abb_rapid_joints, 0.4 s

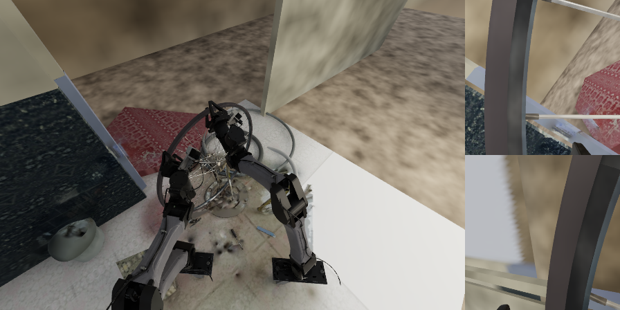R joints 40 121 102 46 5 100, 488 163 817, 74 50 44, 22 43 -87, 45. L joints -7 48 31 24 -39 58, 312 304 715, 84 53 9, 37 -45 -81, 46. Camera -120 32 1276, 62 4 -78, 6 -100 0
T_ROB_R: MoveAbsJ [40.2,121.0,102.2,45.8,4.7,100.1], vmax, fine, tool0;
T_ROB_R: g_MoveTo 45.1;
T_ROB_L: MoveAbsJ [-7.0,47.9,31.4,23.6,-38.8,58.5], vmax, fine, tool0;
T_ROB_L: g_MoveTo 45.6;

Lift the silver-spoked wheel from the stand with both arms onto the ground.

T_ROB_R: MoveAbsJ [40.0,119.9,101.3,45.7,4.5,100.1], vmax, fine, tool0;
T_ROB_R: g_MoveTo 0.0;
T_ROB_L: MoveAbsJ [-7.5,47.0,33.3,23.2,-39.4,57.0], vmax, fine, tool0;
T_ROB_L: g_MoveTo 13.2;
